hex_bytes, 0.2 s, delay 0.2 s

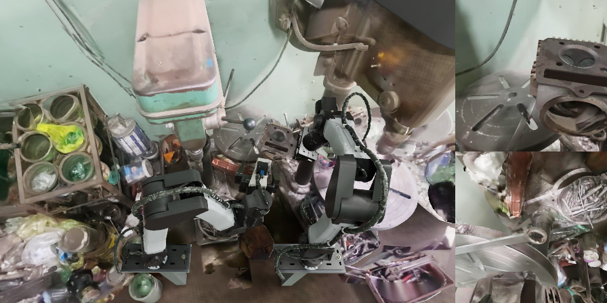R 221 751 509, -26 93 26, -30 18 -94, 52. L 80 725 435, 15 7 99, 98 9 -16, 93. Camera 817, -2 83 56, 100 3 0

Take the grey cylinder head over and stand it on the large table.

89F8A476F8348318C1E0985278E75678B7F773A76E
